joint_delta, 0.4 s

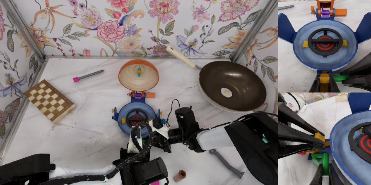R joints 24 107 32 27 -60 -28, 236 -36 31, -6 93 -37, 97 -4 -24, 12. L joints -74 102 48 -9 -55 -58, 228 12 59, 86 -2 -51, -3 -100 -1, 15. Camera 8 8 696, 58 -1 -81, 0 -100 1

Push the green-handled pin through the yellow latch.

R518479446609570413488 L500500500500500500485
